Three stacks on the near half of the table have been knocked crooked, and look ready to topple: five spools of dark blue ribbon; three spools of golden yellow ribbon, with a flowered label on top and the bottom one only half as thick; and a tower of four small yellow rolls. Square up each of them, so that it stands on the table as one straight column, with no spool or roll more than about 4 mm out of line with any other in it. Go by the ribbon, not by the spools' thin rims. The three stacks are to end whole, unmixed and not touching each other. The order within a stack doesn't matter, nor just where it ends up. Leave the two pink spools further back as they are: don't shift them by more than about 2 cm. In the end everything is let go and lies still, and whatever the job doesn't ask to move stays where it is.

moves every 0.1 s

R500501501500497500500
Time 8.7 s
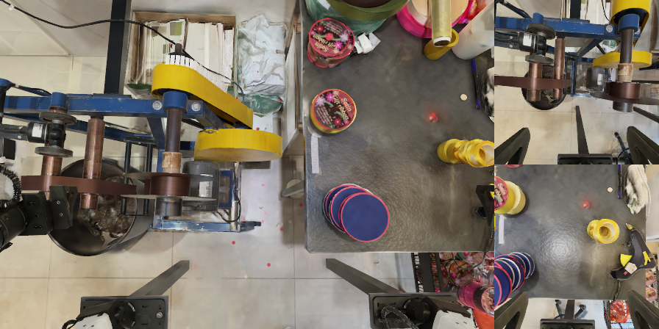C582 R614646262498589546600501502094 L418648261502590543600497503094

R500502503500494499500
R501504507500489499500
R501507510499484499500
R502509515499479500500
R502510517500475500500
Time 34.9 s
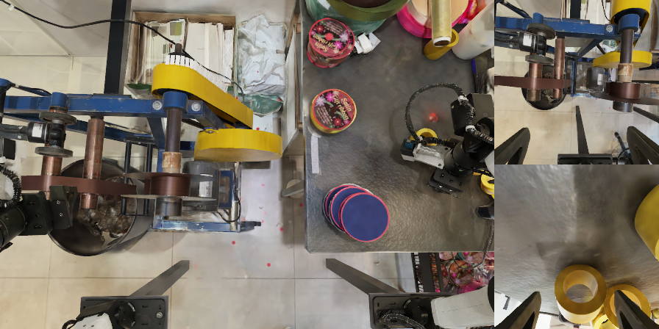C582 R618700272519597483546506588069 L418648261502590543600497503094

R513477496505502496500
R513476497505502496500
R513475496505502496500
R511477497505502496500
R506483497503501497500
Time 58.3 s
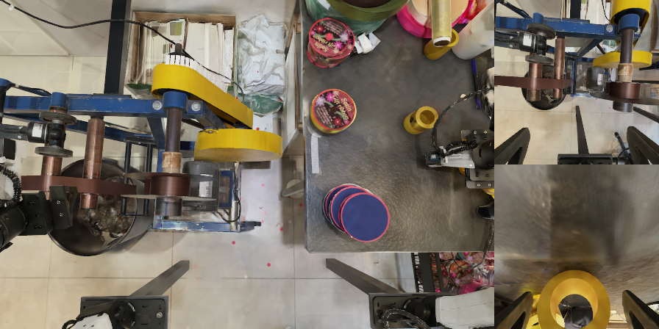C582 R638705281526597500502499600085 L418648261502590543600497503094

hold
hold
hold
hold
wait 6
R500499501500500500481
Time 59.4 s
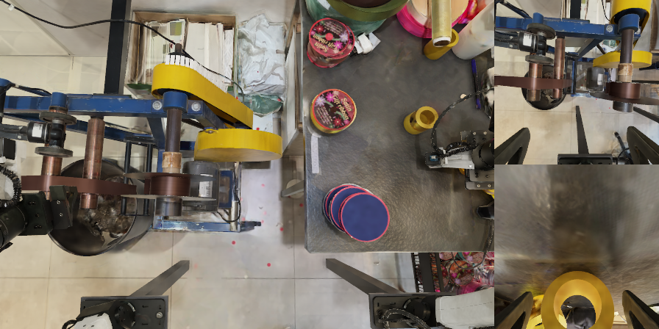C582 R638705280526597500502500600085 L418648261502590543600497503094

R500499501500500500481
R500499501500500500490
hold
hold
hold
R500499502500500500484
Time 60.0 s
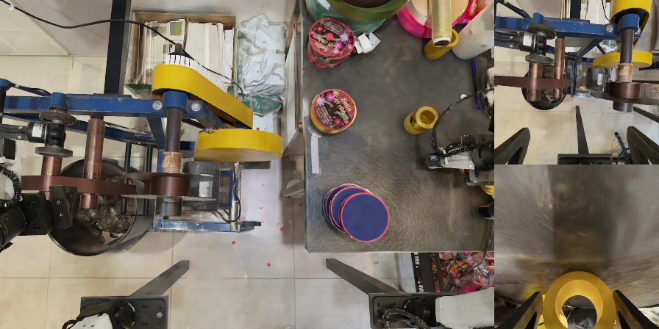C582 R638705280525597499502500600063 L418648261502590543600497503094

R500499502501500500484
R500499502501500500492
R501499502
R501499502
R501499502
R500499502501500500492
R500499502501500500492
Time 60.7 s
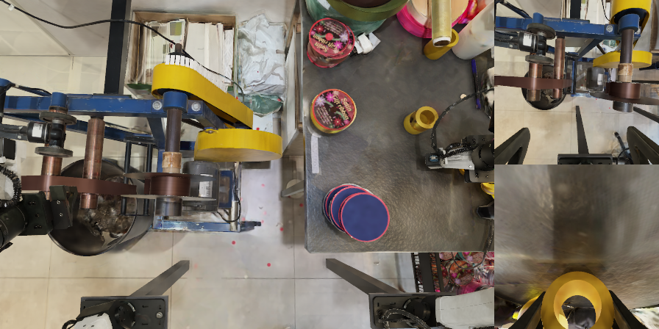C582 R638705280525597499502501600053 L418648261502590543600497503094

R500496500500500500493
R499493499499501500490
R496486498498502501504
R493480497496503501500
R490478500497503501500
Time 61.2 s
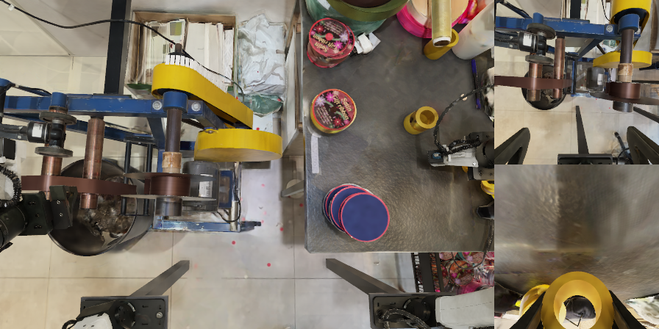C582 R637700281525597499502500600052 L418648261502590543600497503094

R488479501498503502500
R489484503500504503500
R490487506503504504500
R490489508507507506500
R489491510511510508500
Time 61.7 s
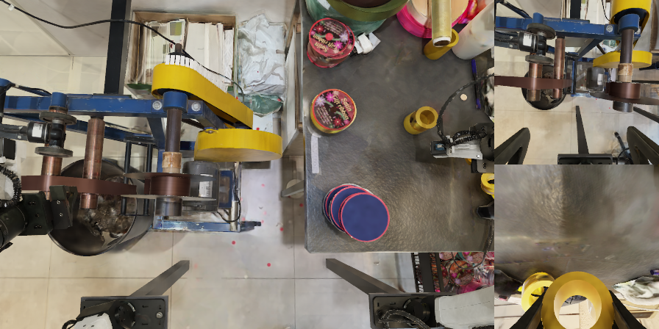C582 R635694284524597502505497600052 L418648261502590543600497503094

R488489513515513510500
R488484516520515511500
R489480519524516511500
R490477519526517511500
R489476521527517512500
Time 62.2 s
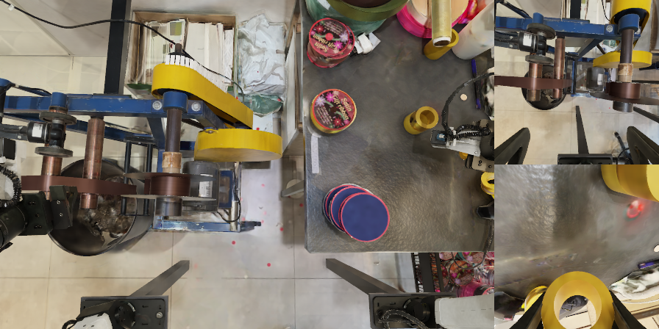C582 R631692287516598514521483596052 L418648261502590543600497503094

R490477523527517513500
R490478524527517514500
R490476525527517514500
R491475526527517515500
R491473527527517516500
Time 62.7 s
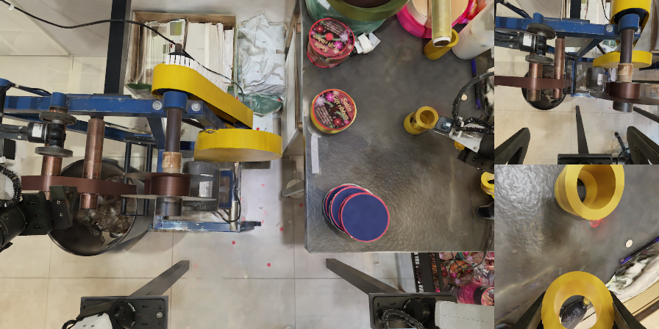C582 R627688291509595531538468587052 L418648261502590543600497503094

R490472527527516517500
R490470526528516518500
R489469526528515518500
R489467526528515519500
R489466527528514519500
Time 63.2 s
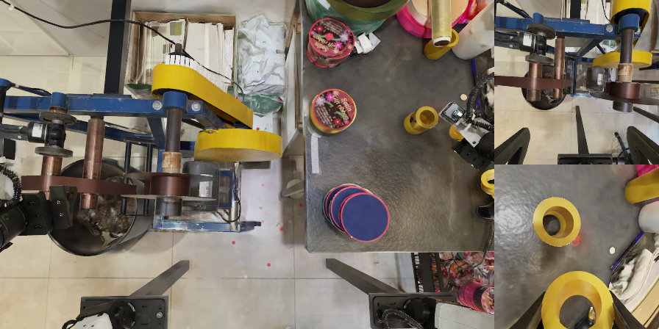C582 R622685297501586551561459568052 L418648261502590543600497503094

R488466527528513520500
R487466526527512521500
R486465525527511522500
R486464524527510522500
R486463523528510523500
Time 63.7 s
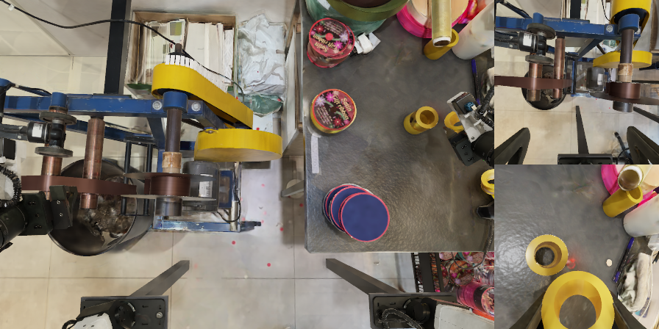C582 R619683301494575566579464549052 L418648261502590543600497503094

R485463522528509523500
R484462521528508524500
R483462520527507524500
R482462519527506524500
R482462517528505524500
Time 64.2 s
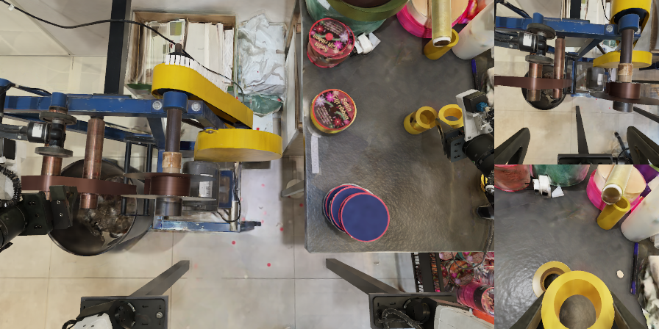C582 R615683305487561578592479532052 L418648261502590543600497503094

R482463515528504524500
R484463513529504523500
R485462512529504521500
R487464511528503518500
R490467510527502515500
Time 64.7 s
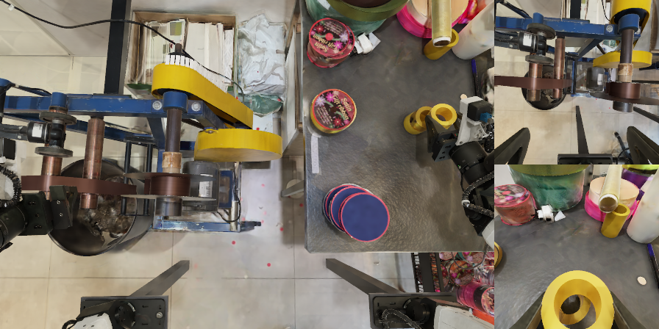C582 R611685306483544588598497521052 L418648261502590543600497503094

R492474510524501510500
R493484510520500507500
R493489509516498504500
R495489507514498503500
R496487506513498502500
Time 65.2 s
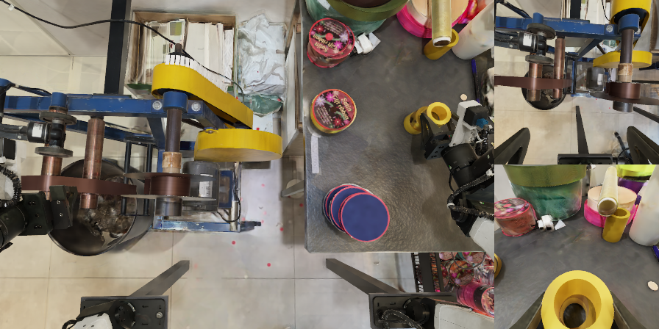C582 R610688308483535592598501518052 L418648261502590543600497503094

R495484504512498501500
R495485503511498501500
R495487502510498501500
R495490502509498501500
R496490501509498501500
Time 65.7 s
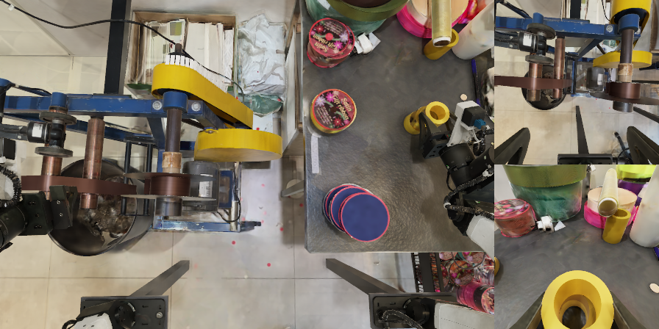C582 R610689309483534593598501518052 L418648261502590543600497503094

R496490501508498502500
R496493500507498502500
R495493499507498502500
R495493499506498502500
R495492499506498502500
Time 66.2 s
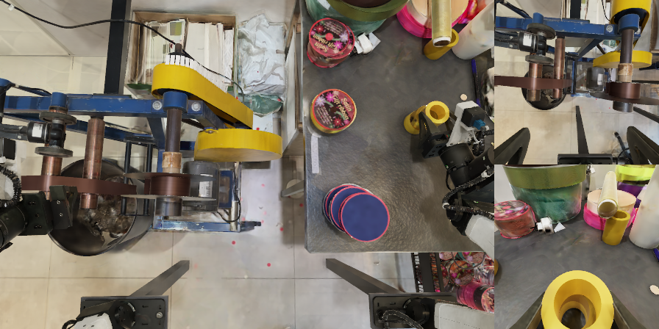C582 R610689309483532593598500518052 L418648261502590543600497503094

R495493499506498502500
R495492499506498502500
R495492499506498502500
R496492499505498501500
R496492500504498501500
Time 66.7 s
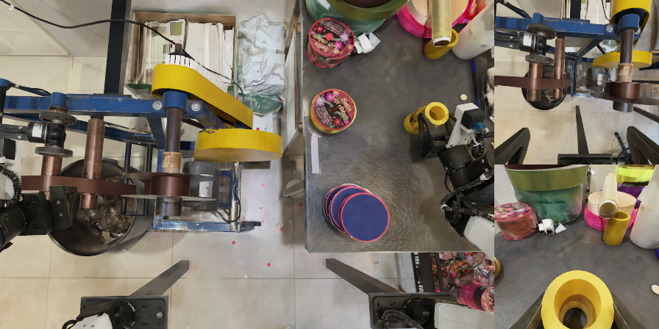C582 R609689308482530594598501519052 L418648261502590543600497503094

R497492501504498500500
R498493502504499500500
R500493502503499499500
R501495501
R501496501
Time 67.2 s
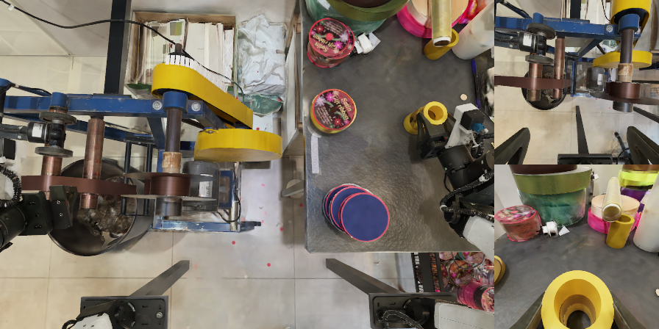C582 R608689309480528594598502521052 L418648261502590543600497503094

R502496501
R502497501
R502497501
R502497501
R502497501
R501497501
R502497501
R501497501
R501497501
R501497501
R501497501
R501498501
R501498501
R501499501
R501500502
R500501502
R500502502
R500502502
R501502502
R501502502
R501502502
R501502502
R501502502
R501503501
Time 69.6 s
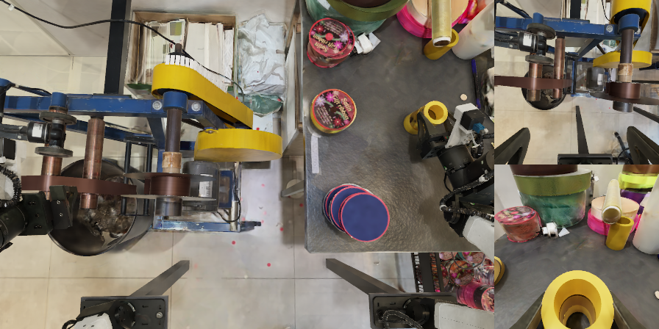C582 R608688309480527594598501521052 L418648261502590543600497503094

R500502501
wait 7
R501501500
R501502500
R501502500
R501502500
hold
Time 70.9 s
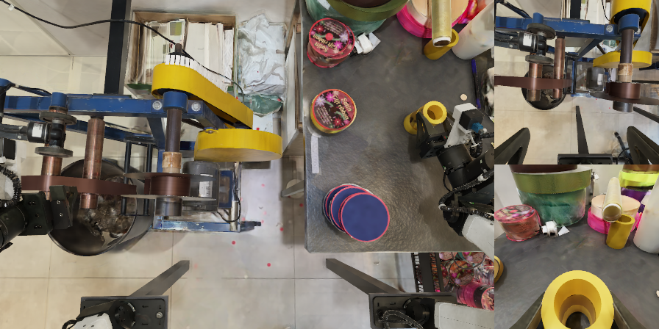C582 R608689309480528594598501521052 L418648261502590543600497503094

R501501500
R500501500500501500514
hold
R500501499500500501508
R499502499
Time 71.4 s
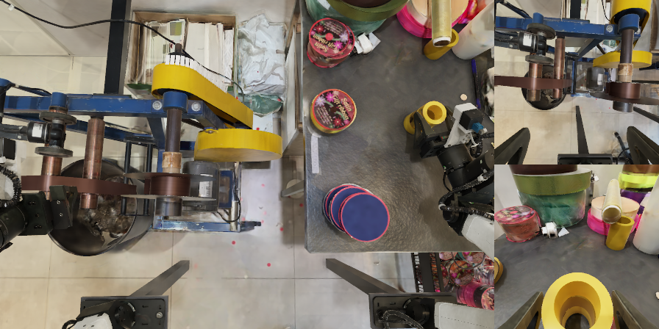C582 R608689309480527594598500521064 L418648261502590543600497503094

R500501495498500501512
R501500491496500501512
R504497484494500501510
R506495477493500501500
R505489472492500500500
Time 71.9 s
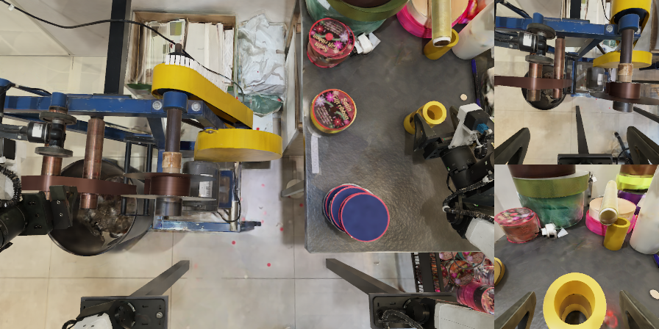C582 R610685308481527594598500519079 L418648261502590543600497503094

R502491469491499499500
R499500467486498497500
R499507466482499496500
R502514463477500493500
R507513462475501491500
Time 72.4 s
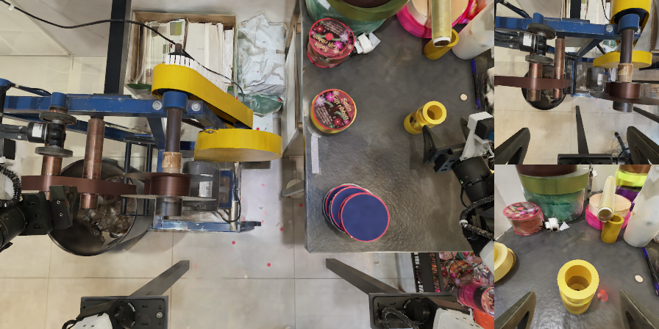C582 R610680299482538591598498520079 L418648261502590543600497503094

R513511461474503488500
R518511460474504486500
R522516458473505485500
R525520456472506485500
R528520457472506485500
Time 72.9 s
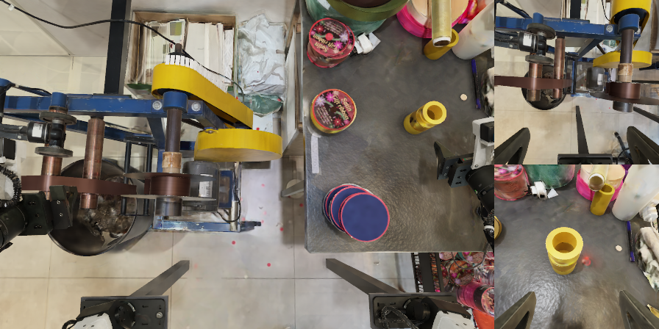C582 R616681289495561579598486517079 L418648261502590543600497503094

R529518457473506485500
R530515459474506485500
R530515459473506485500
R531515460472506486500
R532517460471507486500
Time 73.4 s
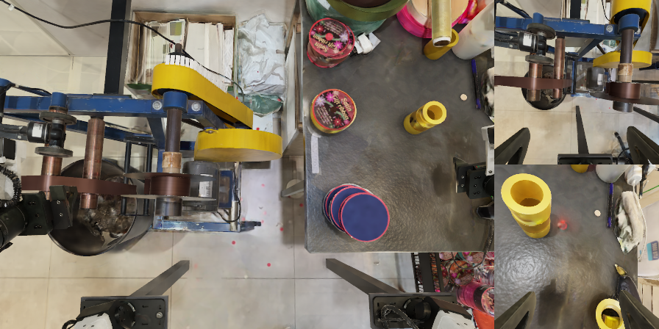C582 R628682281513577562595472514079 L418648261502590543600497503094

R531519459470507487500
R530518458470506487500
R529514460471505488500
R528511462473505489500
R524512467476504491500
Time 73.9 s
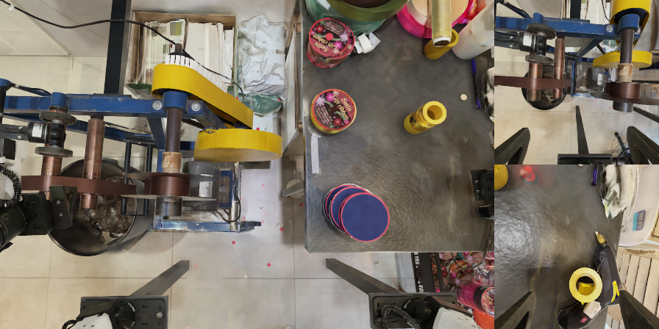C582 R638685275528586542591463516079 L418648261502590543600497503094

R521513471479504492500
R517517477483503495500
R514519482487502497500
R512522486490501498500
R511524490492501499500
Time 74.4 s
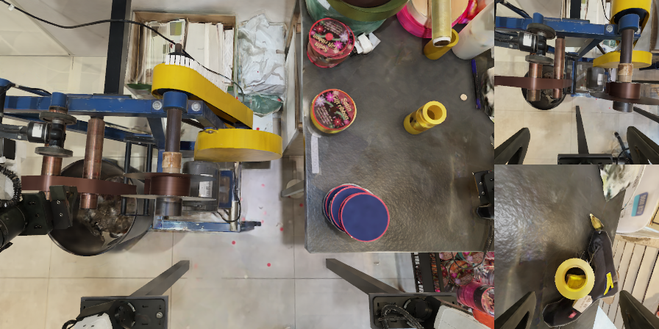C582 R645690272535589529589459518079 L418648261502590543600497503094

R510526492494500499500
R508529490493500500500
R505524488493500500500
R504521489494501500500
R503519488494501500500
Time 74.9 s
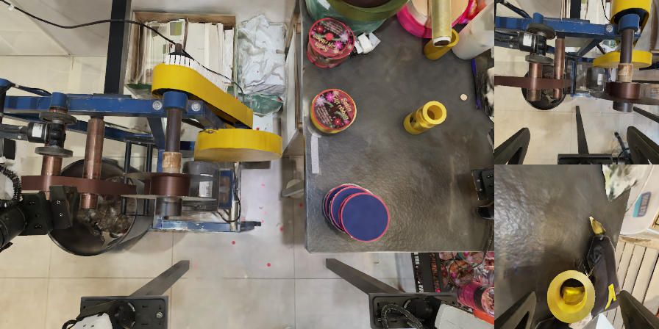C582 R648695274536589529589458519079 L418648261502590543600497503094

R503520486494501501500
R503518485493501501500
R502518484493501501500
R501519485493501501500
R500519484493501501500
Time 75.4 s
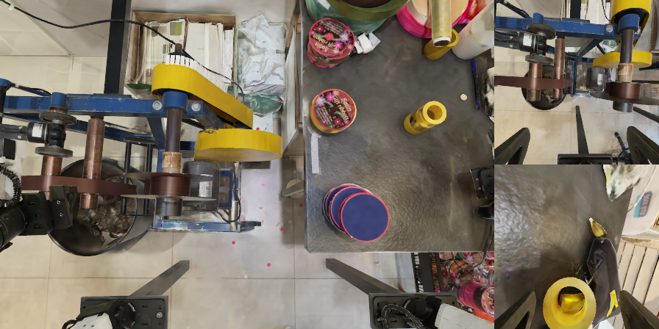C582 R649698275536589529589458518079 L418648261502590543600497503094

R500518483492501502500
R500517483492501502500
R500515483493501502500
R499513483493500501500
R498512483493500501500
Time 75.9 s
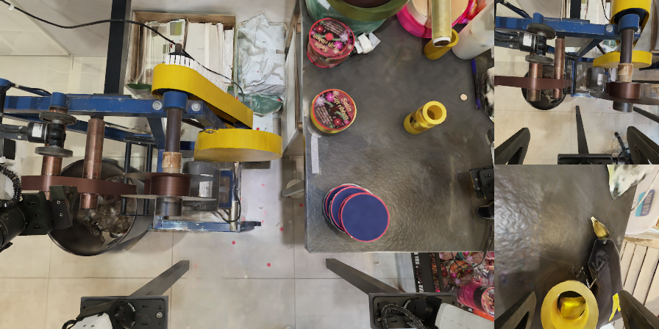C582 R650700275536589528589458518079 L418648261502590543600497503094

R498512483493500502500
R498512483493501502500
R498512483493501502500
R497511484494501502500
R497508487495500501500
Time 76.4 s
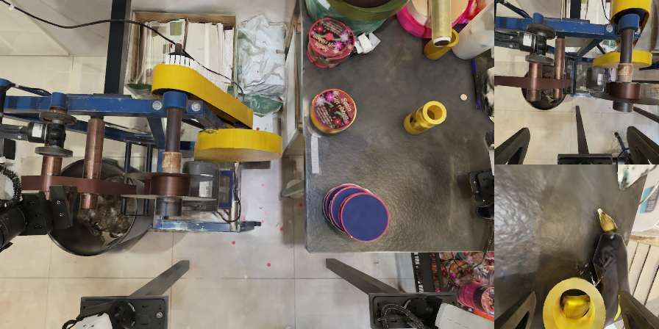C582 R650702272535590526589459519079 L418648261502590543600497503094

R498505490496500501500
R499501494497500500500
R499500496
R500499498
hold
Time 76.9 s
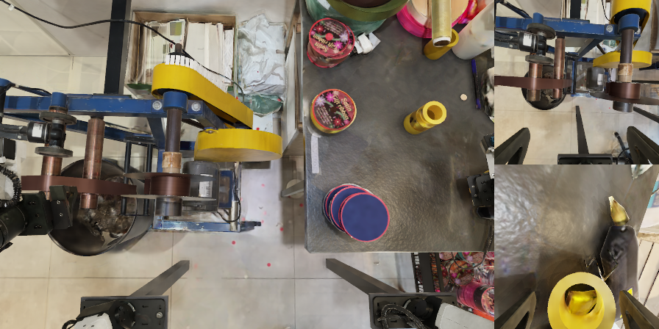C582 R649703270535591523590460520079 L418648261502590543600497503094

hold
R500498501
R500498501
R500498502
R500498502
R500498502
R500498501
R500498501
R500498501
R500498501
R500498501
R500498501
R500498501
R500498501500500500485
R500498501501500500485
